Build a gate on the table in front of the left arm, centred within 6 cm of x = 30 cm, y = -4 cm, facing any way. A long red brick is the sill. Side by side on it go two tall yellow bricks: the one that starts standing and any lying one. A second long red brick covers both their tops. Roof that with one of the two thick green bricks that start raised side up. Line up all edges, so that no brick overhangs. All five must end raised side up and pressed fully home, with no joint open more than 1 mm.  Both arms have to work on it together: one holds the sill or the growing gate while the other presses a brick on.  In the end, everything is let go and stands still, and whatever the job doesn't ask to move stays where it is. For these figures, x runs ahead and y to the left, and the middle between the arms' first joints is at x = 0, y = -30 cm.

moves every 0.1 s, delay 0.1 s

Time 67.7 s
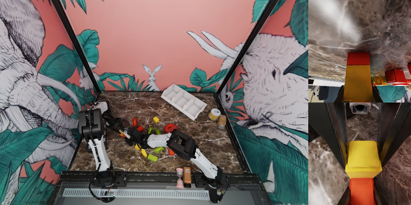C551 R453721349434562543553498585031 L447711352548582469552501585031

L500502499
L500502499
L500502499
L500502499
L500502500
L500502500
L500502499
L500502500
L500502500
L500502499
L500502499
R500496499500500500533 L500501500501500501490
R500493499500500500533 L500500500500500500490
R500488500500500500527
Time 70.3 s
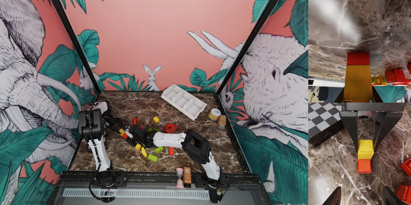C551 R465704338440571537551497586058 L447711352548582470552501585031

R523475483500502503500
R517477488501502504500
R515478490501503505500
R513480492502503505500
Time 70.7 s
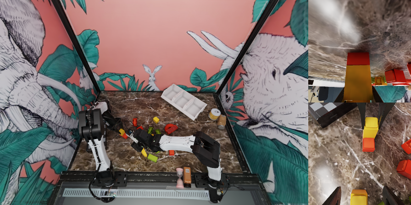C551 R473703331443574535549498587058 L447711352548582470552501585031

R509482496502503505500
R507481497502503505500
R505480499502503506500
R504481501502503506500
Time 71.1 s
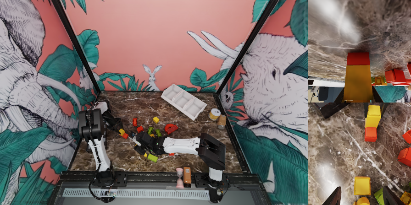C551 R478704326445576533549498587058 L447711352548582470552501585031

R502481501502503506500
R500481502503503507500
R501482502503503507500
R499481503503503507500
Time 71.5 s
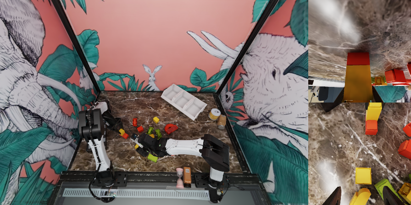C551 R482704323447578532549497587058 L447711352548582470552501585031

R495479506503503508500
R492478508503503508500
R492483508503503508500
R492487508503503508500
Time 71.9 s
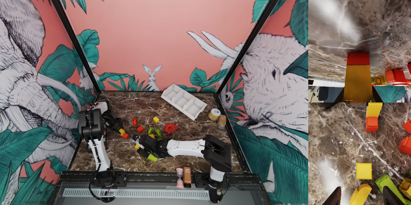C551 R483704323447578532549498587058 L447711352548582470552501585031

R492489509503503508500
R491490509504502508500
R489490510504502509500
R488491510504502509500
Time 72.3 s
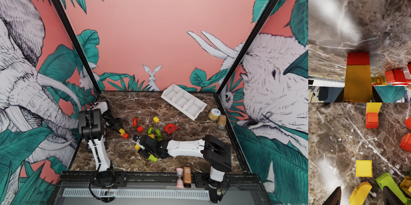C551 R484706322447579532549498587058 L447711352548582470552501585031

R488489510504502508500
R488488510504502508500
R488488510503502507500
R488489510503502507500
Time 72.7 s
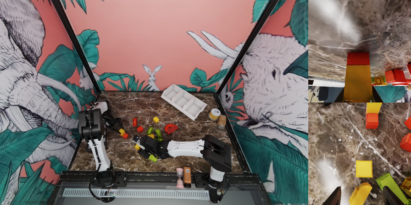C551 R484706322446578533549498587058 L447711352548582470552501585031

R489489510503502507500
R489489510503502507500
R489489510503502507500
R489489510503502507500
R489489510503502507500
R490490509503502506500
R492492507502502505500
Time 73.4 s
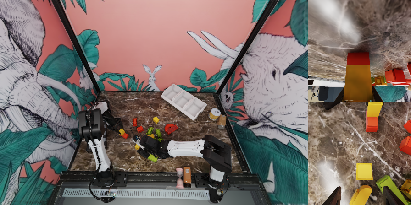C551 R482705323444575534550498587058 L447711352548582470552501585031

R494495505502502503500
R496497505
R497498504
R497498504
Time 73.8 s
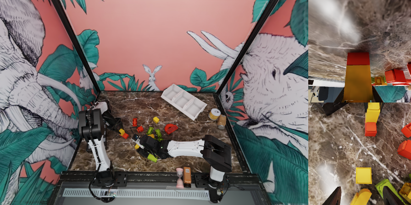C551 R482704324443574535550498586058 L447711352548582470552501585031

R498498504
R498499504
R498499504
R497499503
R497499503
R498499503
R498499504
R498499503
R498499503
R498499503
R496505505
R495512506
R493519507
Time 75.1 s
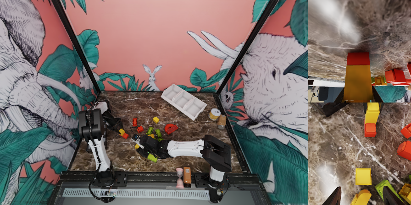C551 R481704324443574536551498586058 L447711352548582470552501585031

R493521506
R494517506
R495513506
R496510506
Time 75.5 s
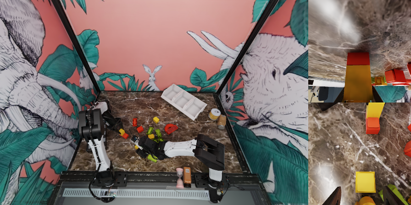C551 R479711325443574536551498586058 L447711352548582470552501585031

R496510505
R498509504
R498509504
R498508505
